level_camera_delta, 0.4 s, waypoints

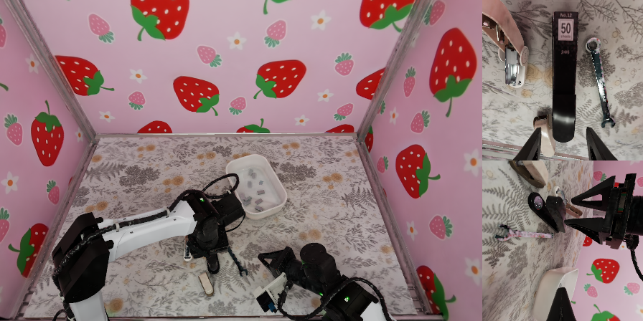R 57 755 286, -74 44 51, -36 -90 25, 0. L -93 799 324, -2 100 5, 97 0 25, 46. Camera 885, 0 77 64, 100 0 0

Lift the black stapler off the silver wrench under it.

R500500500500500500500 L503521502501500500499
